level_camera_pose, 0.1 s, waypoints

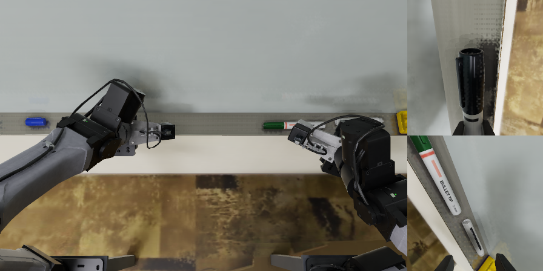R 283 689 219, 12 71 69, 28 -69 66, 41. L -166 764 254, 2 91 40, 0 40 -91, 16. Camera 787, 1 96 29, 100 -1 0
R571672305512571569528431566041 L459691313502591540500540409016

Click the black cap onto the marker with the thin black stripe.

R581676304506581558530443577041 L458692314502592540500540408000
